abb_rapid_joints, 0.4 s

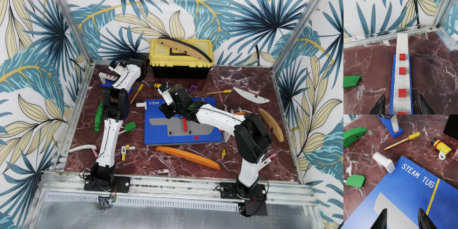R joints 46 105 75 -12 -3 5, 348 71 133, 46 57 -68, 70 -70 -12, 37. L joints -11 148 135 -70 -57 -84, 537 342 87, 23 81 -54, 96 -27 1, 40. Camera -179 10 979, 50 2 -87, 5 -100 1
T_ROB_R: MoveAbsJ [46.0,105.3,74.9,-11.5,-2.9,4.9], vmax, fine, tool0;
T_ROB_R: g_MoveTo 37.3;
T_ROB_L: MoveAbsJ [-11.4,148.1,134.9,-69.8,-56.9,-83.7], vmax, fine, tool0;
T_ROB_L: g_MoveTo 40.1;

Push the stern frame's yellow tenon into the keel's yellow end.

T_ROB_R: MoveAbsJ [42.3,81.8,61.1,-28.6,4.1,25.1], vmax, fine, tool0;
T_ROB_R: g_MoveTo 36.2;
T_ROB_L: MoveAbsJ [-14.7,150.1,142.9,-81.0,-57.5,-89.0], vmax, fine, tool0;
T_ROB_L: g_MoveTo 41.5;
